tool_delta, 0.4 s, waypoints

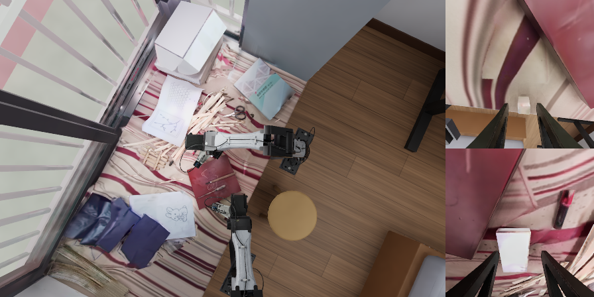R -49 1103 82, -3 100 1, -81 -4 58, 67. L 65 1106 -210, 1 100 1, 29 -1 96, 45. Camera 1127, 0 100 7, 100 0 0

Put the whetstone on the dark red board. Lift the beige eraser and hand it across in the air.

R496489509504498501501 L503499500500500498499
